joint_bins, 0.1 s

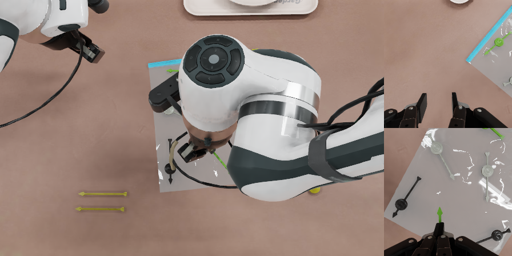R joints 35 26 29 -121 -23 143 41, 259 -8 72, 4 -1 -100, 64 -77 3, 2. L joints -12 9 -21 -147 6 173 4, 447 231 109, 26 -21 -94, -65 -76 0, 40. Camera -1 0 865, 35 3 -94, 3 -100 -2

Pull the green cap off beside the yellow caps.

131 133 129 136 126 125 121 1 133 127 128 129 122 124 138 113
